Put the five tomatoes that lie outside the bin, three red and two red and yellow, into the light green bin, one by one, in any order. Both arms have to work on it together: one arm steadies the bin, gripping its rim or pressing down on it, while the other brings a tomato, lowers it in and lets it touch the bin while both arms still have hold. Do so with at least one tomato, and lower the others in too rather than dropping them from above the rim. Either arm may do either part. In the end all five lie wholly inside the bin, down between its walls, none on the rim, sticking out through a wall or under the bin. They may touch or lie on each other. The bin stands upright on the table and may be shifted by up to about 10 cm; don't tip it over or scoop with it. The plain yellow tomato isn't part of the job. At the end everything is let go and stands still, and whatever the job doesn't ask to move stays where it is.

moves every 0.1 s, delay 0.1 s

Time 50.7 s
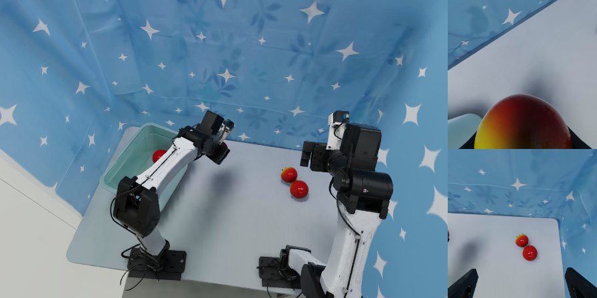C555 R573642346509564577599499489094 L503700382529586541576505435061

L498486500503500499490
L500492501
L501498501
hold
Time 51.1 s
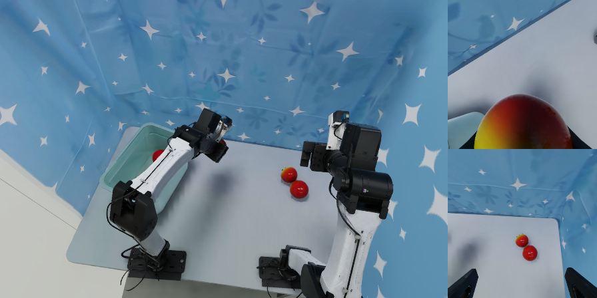C555 R573642346509564577599499489094 L502695382531585544576506436061

L500503500
L500502501
L500502501
L500502501
L500502501
L500502501
L500502501
L500502501
L501502500
L501502500
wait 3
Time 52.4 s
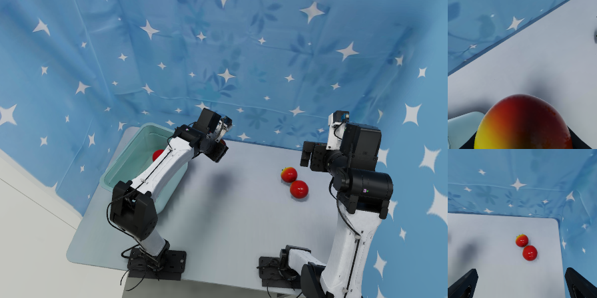C555 R573642346509564577599499489094 L502696382530585543576506435061

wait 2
L492497501501499500490
L484494502
L468488503501497502490
L457483502502497503490
L446475499503497504490
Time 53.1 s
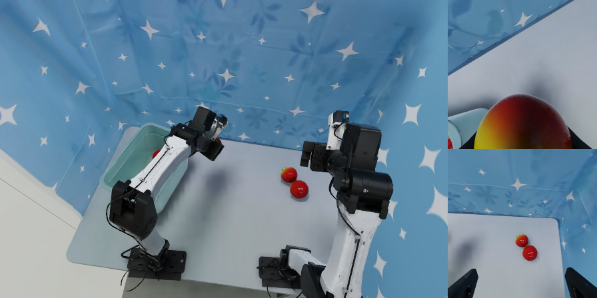C555 R573642346509564577599499489094 L496696385527586544578507438061

L441469498504498504490
L438472497505498504490
L438480496504499505490
L440497492503499505490
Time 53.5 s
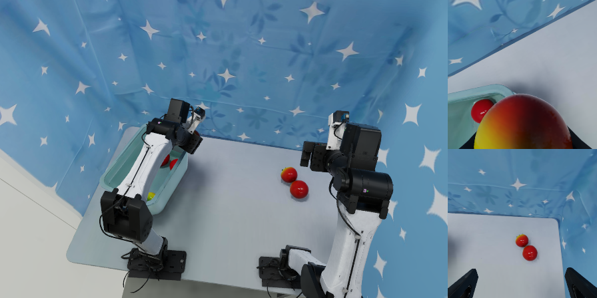C555 R573642346509564577599499489094 L475689388518585549583514445061

L442508492503500505490
L447525490503500505490
L453535493504500505490
L462543496506500505490
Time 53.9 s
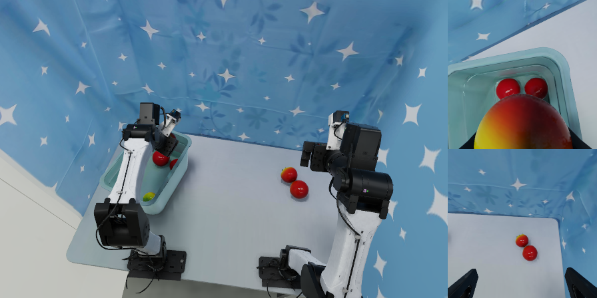C555 R573642346509564577599499489094 L453694385509586550585519451061

L467544500508500505490
L471545502510500505490
L472544503512500506490
L474545504513499507490
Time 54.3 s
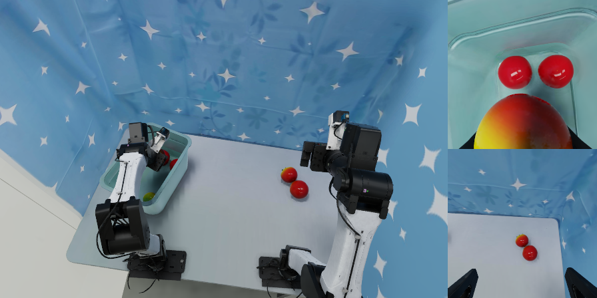C555 R573642346509564577599499489094 L441714381503587549586523454061

L476545505513499507490
L479539510513499507490
L480535515512498507490
L484526518510499506490
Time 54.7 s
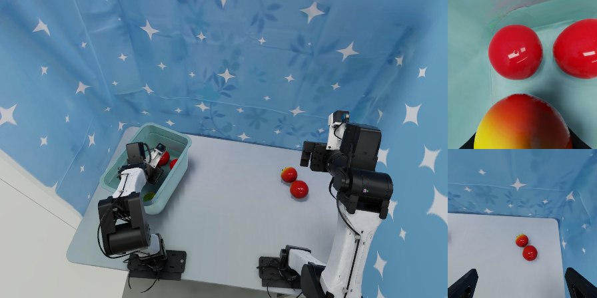C555 R573642346509564577599499489094 L434732379498585553586529458061

L488518517509499504490
L491508515508500503490
L494505511506500502490
L497504505504500501519
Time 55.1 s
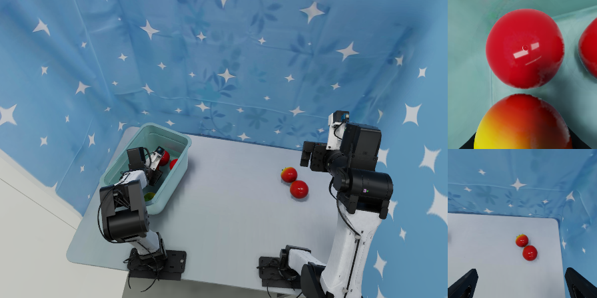C555 R573642346509564577599499489094 L431738384494581558585535460061

L499504501503500501519
L499503499502500500517
L500503497
L502495492
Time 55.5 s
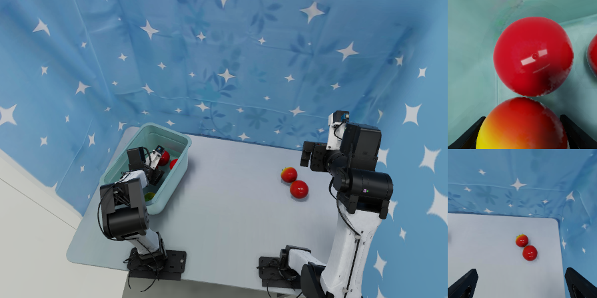C555 R573642346509564577599499489094 L430738385493579561584537461079

L504486489
L508467485499502500500
L510452483
L514438485499504499500
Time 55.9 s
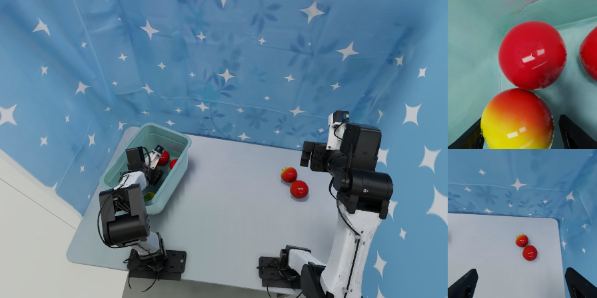C555 R573642346509564577599499489094 L431733383493579561584537461079

L516432487498504499500
L524433487496506498500
L529438484494506497500
L536444483494505496500
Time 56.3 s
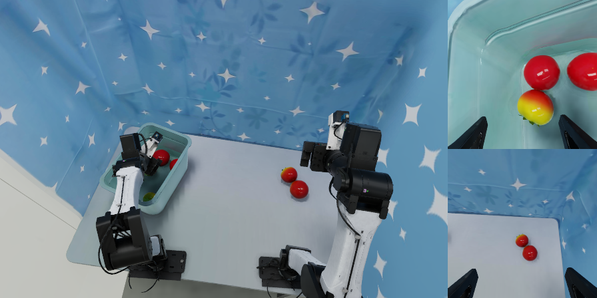C555 R573642346509564577599499489094 L434709384495575565582541460079

L541447482494504494500
L552456482495504493500
L558463482496503491500
L565477482497502490500
